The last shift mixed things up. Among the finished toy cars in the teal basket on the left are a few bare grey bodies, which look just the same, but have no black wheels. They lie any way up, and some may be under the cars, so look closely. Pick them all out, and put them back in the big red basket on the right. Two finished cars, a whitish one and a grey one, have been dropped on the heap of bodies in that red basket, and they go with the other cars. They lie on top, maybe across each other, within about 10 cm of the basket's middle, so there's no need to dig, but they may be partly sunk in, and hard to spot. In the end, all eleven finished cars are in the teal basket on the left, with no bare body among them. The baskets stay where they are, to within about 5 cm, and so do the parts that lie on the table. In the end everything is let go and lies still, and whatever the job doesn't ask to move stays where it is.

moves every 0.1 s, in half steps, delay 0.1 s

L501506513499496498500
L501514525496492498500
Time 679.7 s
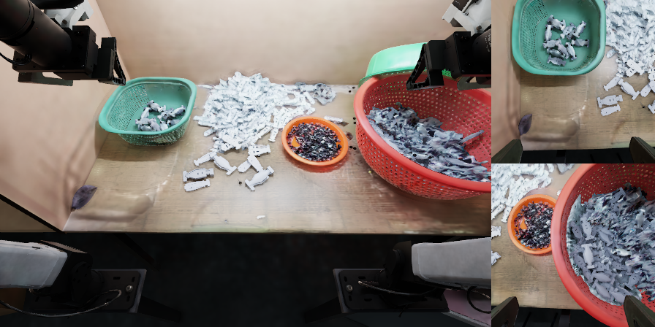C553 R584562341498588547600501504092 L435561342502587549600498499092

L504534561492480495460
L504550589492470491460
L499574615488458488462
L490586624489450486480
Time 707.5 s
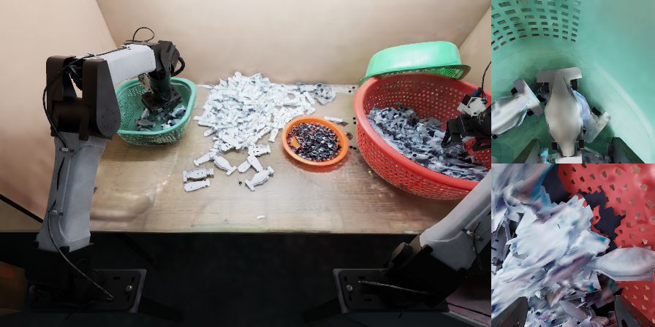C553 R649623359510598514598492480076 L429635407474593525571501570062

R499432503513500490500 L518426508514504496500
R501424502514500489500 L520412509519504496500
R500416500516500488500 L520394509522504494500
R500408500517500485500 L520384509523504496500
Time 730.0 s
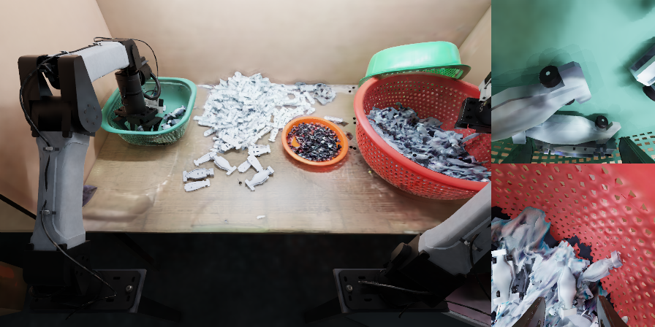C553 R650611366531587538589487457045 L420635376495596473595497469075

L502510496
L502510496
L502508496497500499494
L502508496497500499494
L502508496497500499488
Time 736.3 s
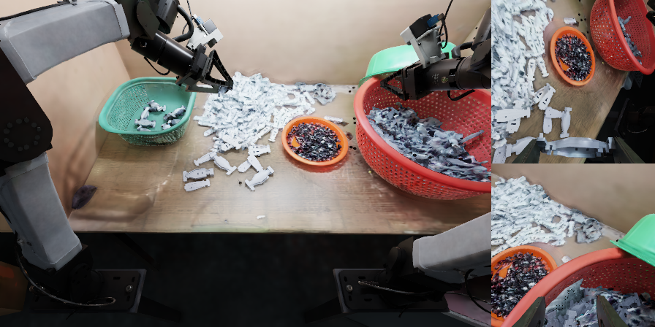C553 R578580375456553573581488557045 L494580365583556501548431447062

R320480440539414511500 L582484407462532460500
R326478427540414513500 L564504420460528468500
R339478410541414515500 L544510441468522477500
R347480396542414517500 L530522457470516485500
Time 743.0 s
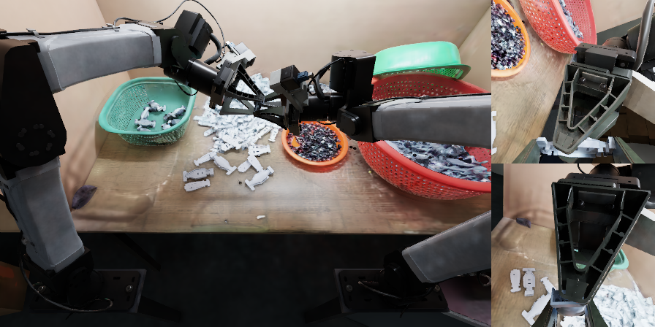C553 R504583351404519520512463592024 L508581351590535474522411460062

R503490501 L496500500500500500519
R507490500 L494498501500500500519
R529492501500504500500 L479494508500498500511
R549502501496506498500 L464490514
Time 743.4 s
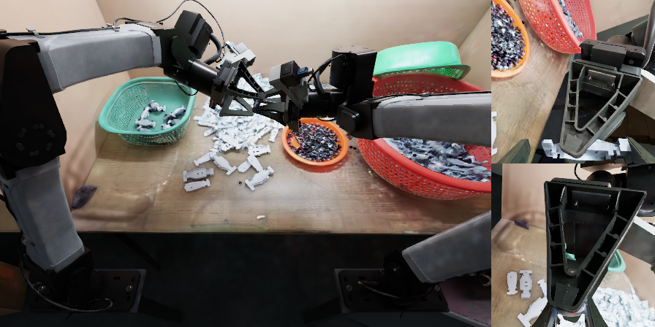C553 R504581352404518520512462592024 L508581350590535474522411460079

R576498522492518495500 L447486532507494503507
R599494546491530493500 L433480556514488503507
R621496579487548489500 L435482571522484506500
R636500603484560484500 L442492571524482509500
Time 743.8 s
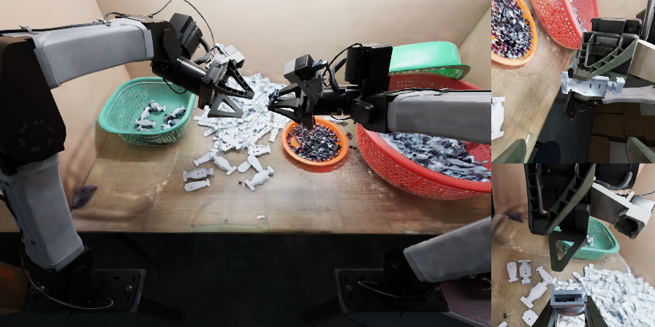C553 R517582358408525531523471593024 L499581354590537477527412462086

R654506611480570482500 L458498558521484511500
R664514607476574479500 L467500546515488510500
R676532593469576479500 L477494535511490507500
R685540581466576478500 L482490529509492504500
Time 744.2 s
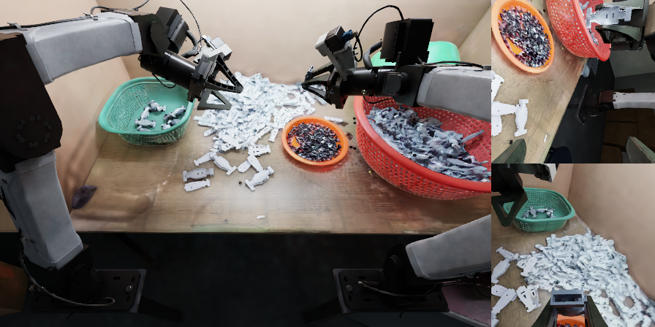C553 R540580375427539557553479582024 L495583358589542483532415458086

R695540561464576479500 L485488525507494503500
R699538545464576479500 L487488524507494503500
R703536521465576481500 L487488524508494502500
R705536504463576480500 L486488523505494501500
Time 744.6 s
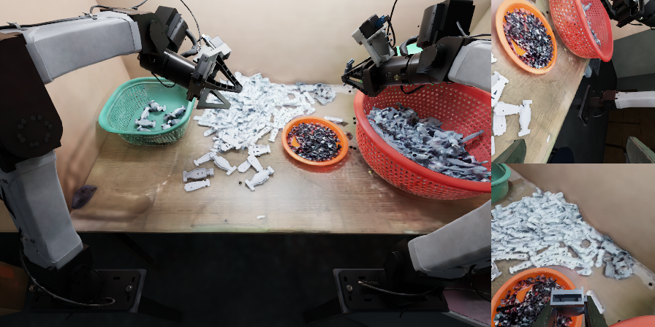C553 R569583383457557570579486560024 L495583359589543484533416458086

R705534480461574481500 L487488522505494501500
R703532465461574481500 L487486522505494501500
R698528442459572482500 L487488522505494501500
R693526425459572485500 L487488522505494501500
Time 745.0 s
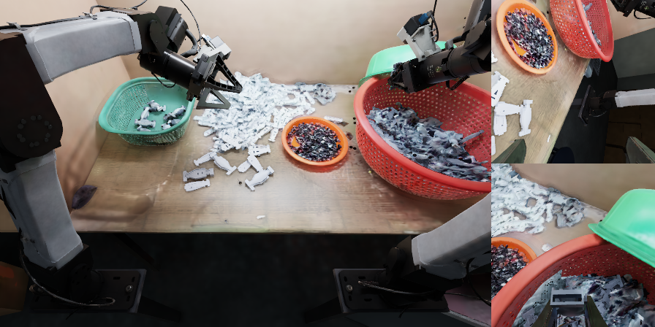C553 R600585379489574566595488530024 L495583359589543484533416458086

R684522407459570485500 L487488522505494501500
R676520393458568483500 L487488522505494501500
R659524387457562486500 L487488522505494501500
R645528388458558488500 L490488518505496501500
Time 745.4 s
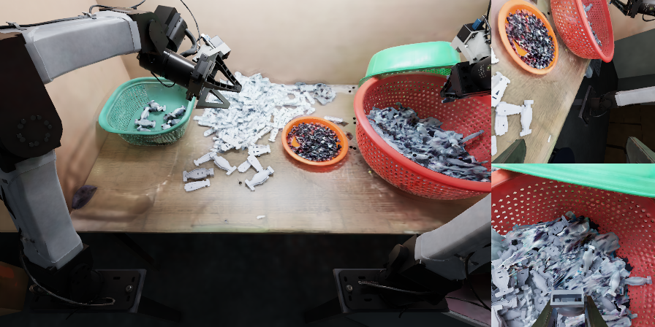C553 R626585364514586548599485499024 L494582360589544485534416457086

R619552411462546495500 L493492511
R600572433465536500500 L498498504
R574604460467524508500
R559622479470518513500
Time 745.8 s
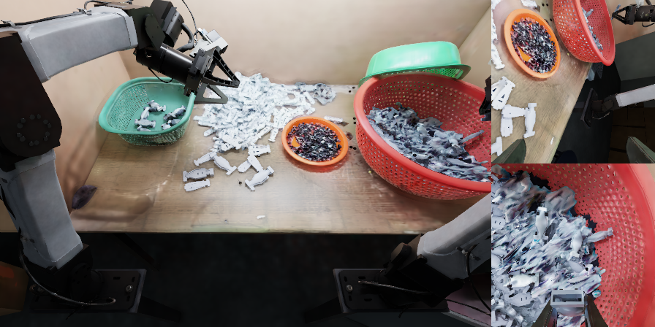C553 R642592355523593530597481482024 L493581361589544487535417456086

R545620485475512513500
R539608488479510512500
R533586485485508509500
R527574484486508508500
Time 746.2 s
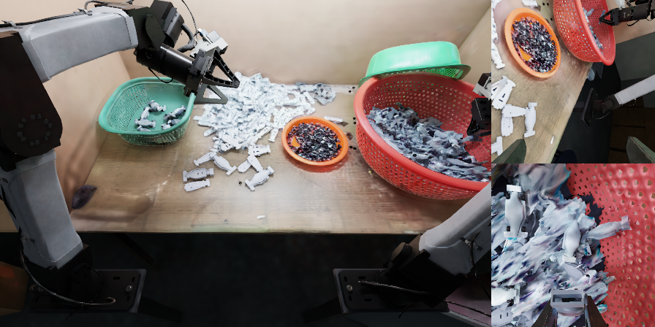C553 R646609356517597518597487481024 L493582361589544487535417456086

R523566484490506506500
R521562485490506506500
R518558480490506506500
R517556478490506506500
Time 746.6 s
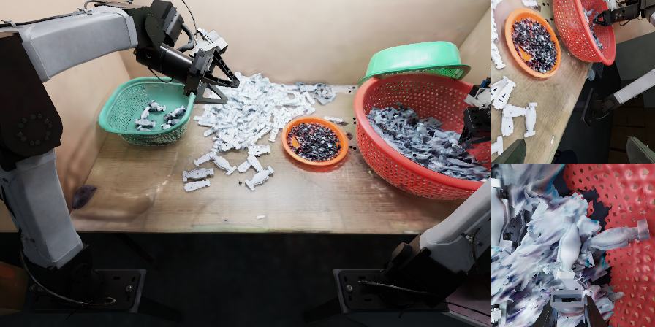C553 R647616356514598515598489481024 L493581361589544487535417456086

R517542478491506505500
R514534477491506505500
R512528477493506504522
R512524477494506501522
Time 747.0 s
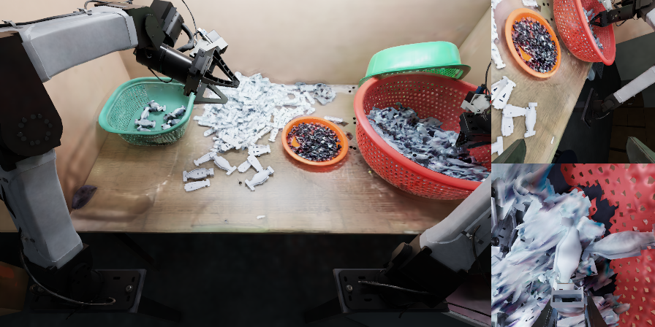C553 R648619357513598514598489481033 L493581361589544487535417456086

R509522476494506501513
R509522476494504501500
R508522474493504504500
R508522474493504504500
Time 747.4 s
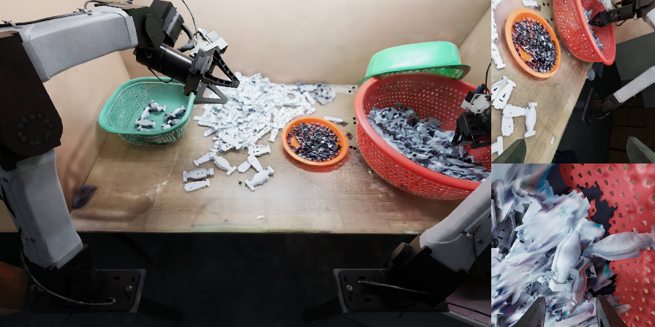C553 R648619357514598514598489481045 L493581361589544487535417456086

R509516476494504501500
R511510475496504500500
R512488477501504497500
R512466481505504492500
R507444491516506488494
R502424503527506484494
R480432521543506486495
R456462531550504494500
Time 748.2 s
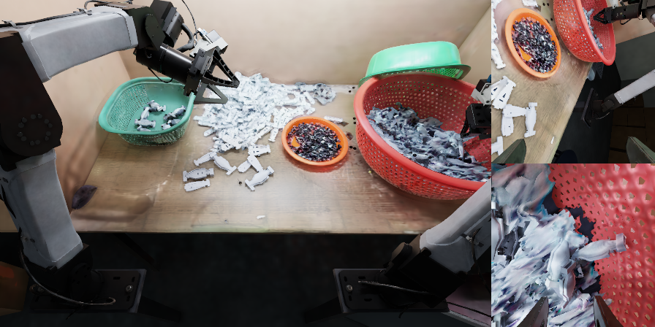C553 R651608361525592529595482476039 L493581361589544487535417456086

R427492534552500506500
R406508537552496513500
R406516530548494518500
R413522522542492519500
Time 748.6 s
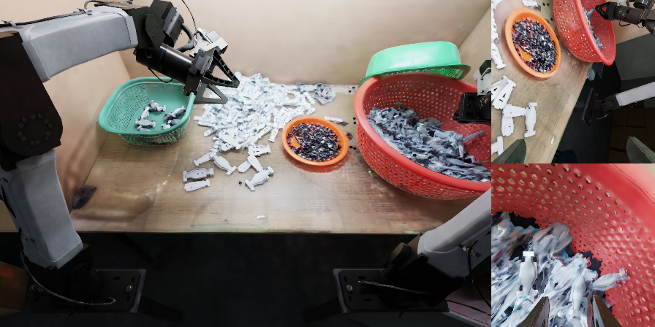C553 R642604372528576559595486473039 L493581361589544487535417456086

R434542511527494521500
R450560502512496521500
R469562495503498517500
R482566490495498515500
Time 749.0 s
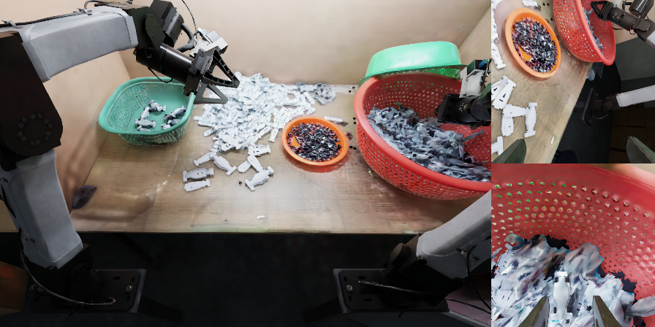C553 R636606377522567571596495474039 L493581361589544487535417456086

R485564483491498512500
R488560479490500511500
R489548478493500509500
R489546478493500509500
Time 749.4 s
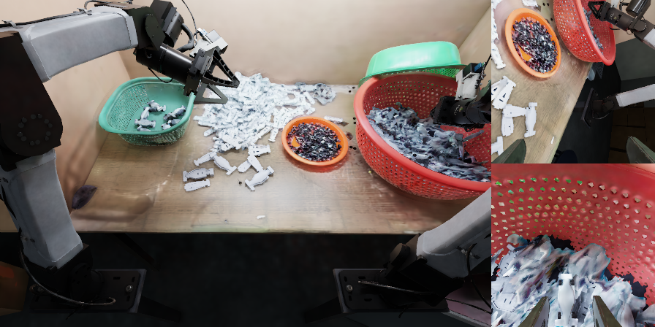C553 R636608377521568571597497474039 L493581361589544487535417456086

R487548478491500508500
R488546477491500508500
R488546477491500508500
R488546477491500508500
R488546477491500508500
R488546477491500508500
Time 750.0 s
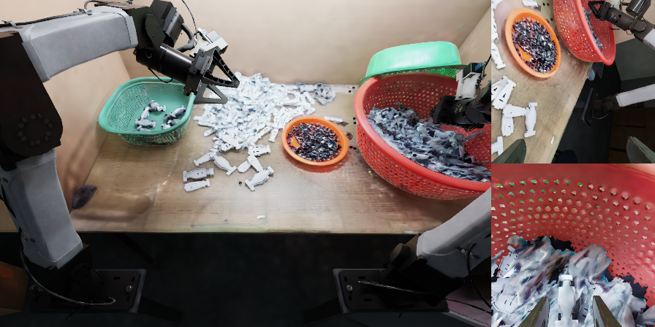C553 R635610377520568570597497474039 L493581361589544487535417456086

R491538482492500507500
R497524488496500505500
R500512493
R501506495
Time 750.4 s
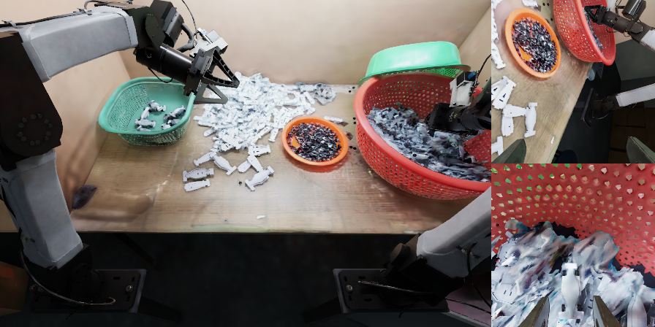C553 R633613375518571568597499475039 L493581361589544487535417456086

R501506495
R503506493
R503506493
R504506495
R502506496
R503506493
R504506495
R504506495
R502506496
R503506493
R503506493
R503516498
R504524502
R505544509496502505500
R504558511494500506500
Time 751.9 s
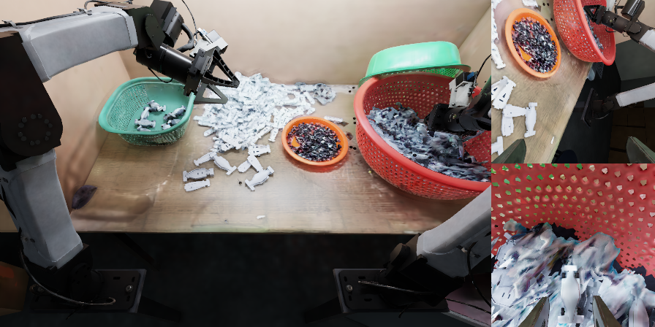C553 R634615376518570569597499475039 L493581361589544487535417456086

R505562513496500505500
R506554515
R504536511
R501528506497500502500
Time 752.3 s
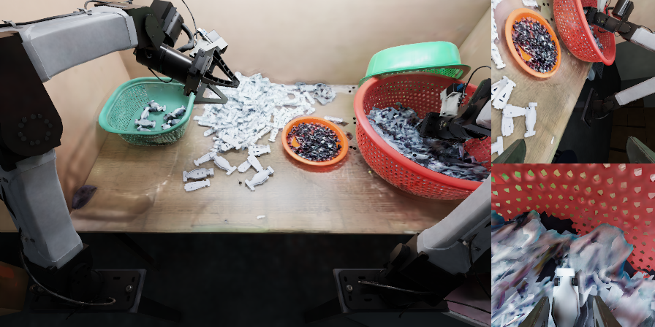C553 R635625378517572567597501474039 L493581361589544487535417456086

R500516504
R500512504
R500512504
R500512504
R500512504498500501494
R500514504498500501494
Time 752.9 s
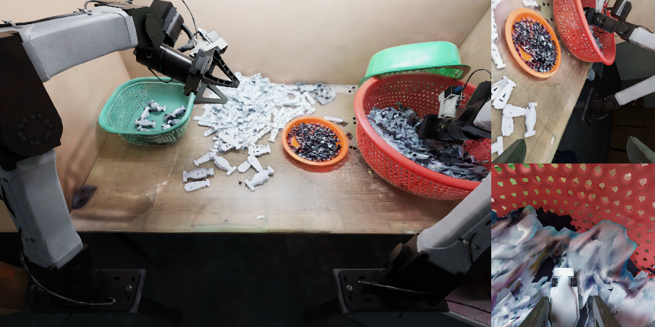C553 R635626378517572567597501474037 L493581361589544487535417456086

R499512503498500501488
R498512501498500501488
R498510501498500501488
R502510499498500501488
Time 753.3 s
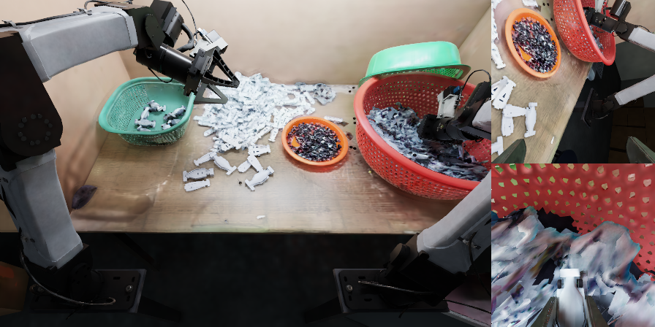C553 R635626379517572568597501475025 L493581361589544487535417456086

R503492501502500499494
R504472502505500497494
R505466504506500494494
R505458504508500493504
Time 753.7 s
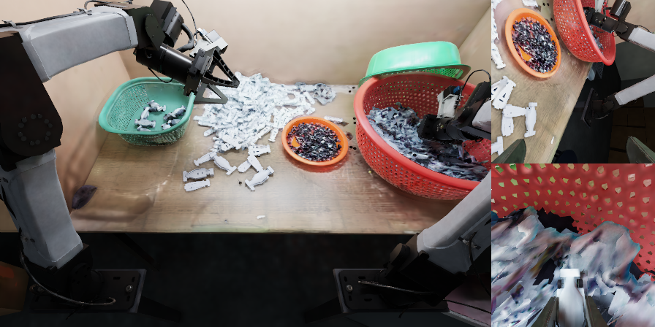C553 R635626379517572568597501475025 L493581361589544487535417456086

R506450506509500492500
R506442506511500491500
R506428506514500489500
R507414508516500488500
R507400508520502486500
R506394506520502486500
R504438502511500491500
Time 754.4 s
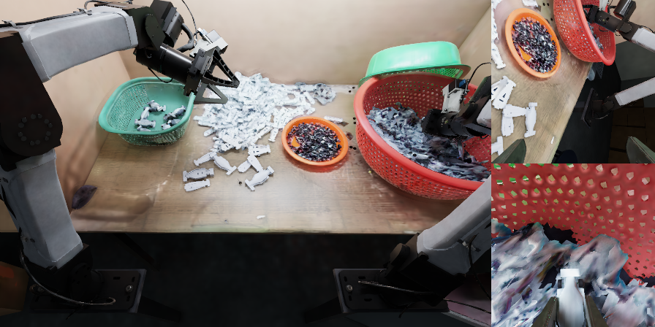C553 R636620380519568571597500475025 L493581361589544487535417456086

R503484501502500496500
hold
hold
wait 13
R501488497 L500490493504500502500
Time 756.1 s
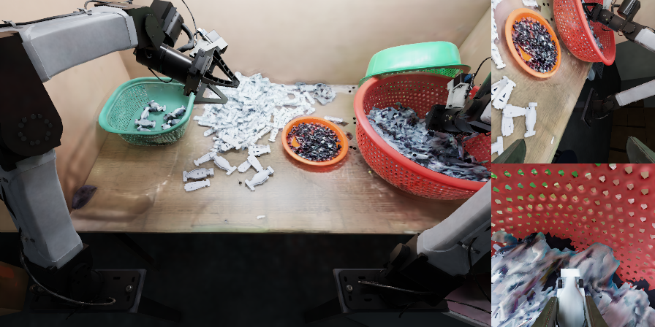C553 R636616380520566572597498475025 L493581361589544487535417456086

R502480492503500498500 L502480487509500504500
R499454491507500496500 L502450464523500512500
R498428489511500496500 L502418441536500518500
R490402494509500499500 L502398422546500519500
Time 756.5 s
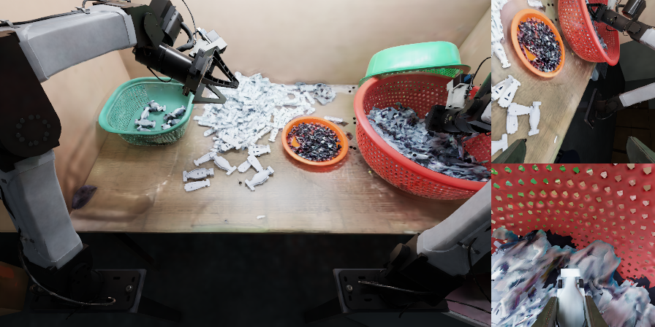C553 R635615379520567572597498475025 L492579360586550491540422452086

R482390501506498506500 L504400414550500521500
R472382512503498512500 L512456435533498520500
R457374518501496518500 L519508461519496521500
R439374515502496522500 L529554485501494518500
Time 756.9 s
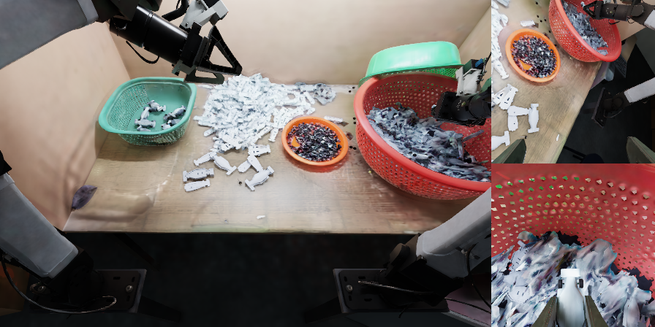C553 R632605377515573567597502475025 L494564350583555502543437435086

R433374512503498524500 L533572497493494516500
R409388515507498531500 L528560497490496511500
R389400522513498537500 L523556496489498509500
R355422530519496547500 L514542492491498508500
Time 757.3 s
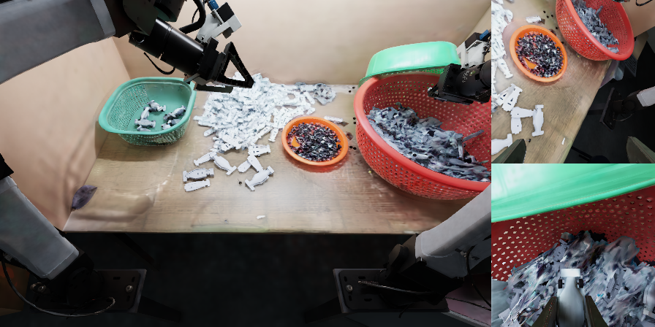C553 R617590378501578562596516478025 L499571351580560503548440436086

R334436534520496558500 L510528489494498506500
R314448524517494567500 L507520489
R303460510509492574500 L506520487
R303472489498490575500 L506518487
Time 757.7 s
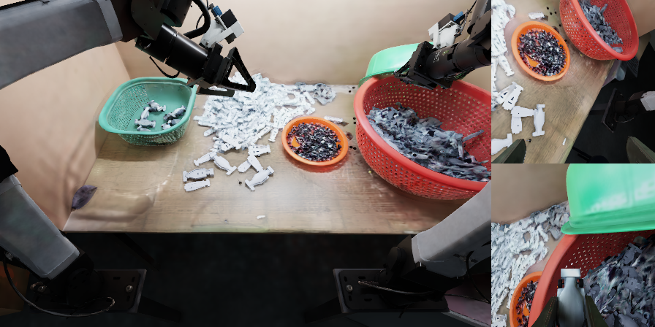C553 R593583384481571567591538485024 L499573351579561504549440437086

R306474478492490577500 L506518487
R313472460486488574500 L506516487
R317470446478486573500 L506516487
R324468430473482572500 L506516487
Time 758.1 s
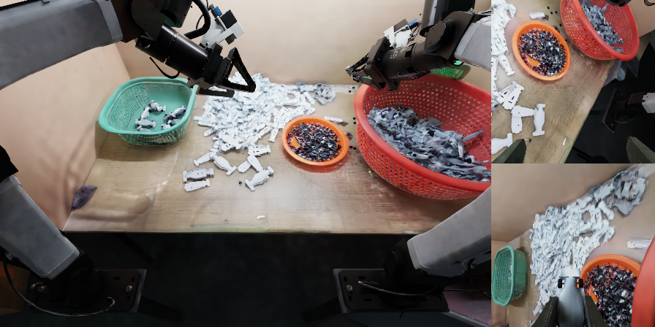C553 R558581381450561561572569490024 L499573351579561504549440437086

R329470420469480570500 L506516487
R340474407459478564500 L506516487
R348480397452476561500 L505512488
R364492397441478554500 L503506493
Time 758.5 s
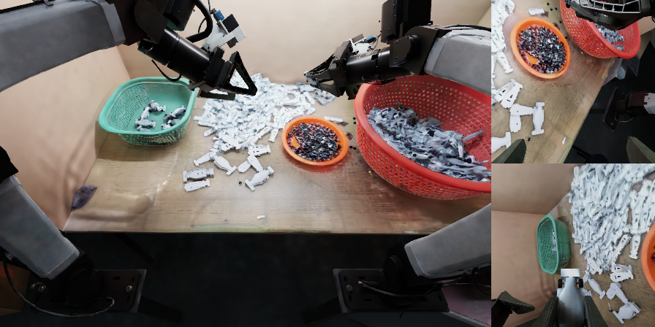C553 R534579371429552547553584487024 L500575350579562503550439438086

R376506397432478545500
R399518409430480535500
R417530419429482526500
R444536440439488518500 L501498497
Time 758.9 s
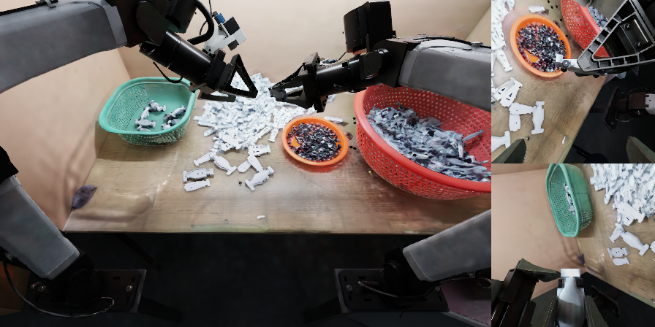C553 R513579356413546520537586465024 L500575350578562502550439438086

R460536456451492511500 L500498496
R478522471467496508500
R489516478477496504500 L499496498
R496516486483498503500 L499494498
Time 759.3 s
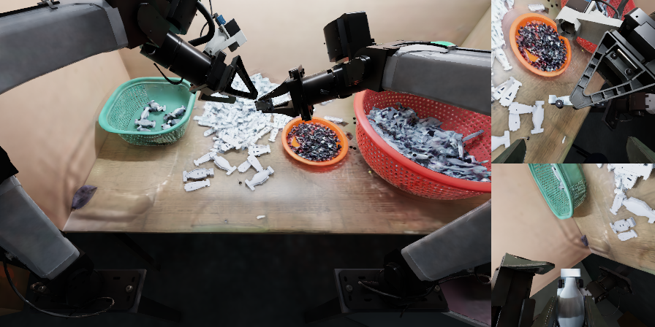C553 R508582351411545511535581453024 L500576350578562502550439438086

R497514490488498503500 L499492498
R497512490490498503500 L499492498
R497512490490498503500 L499494498
R497512490490498503500 L499494498
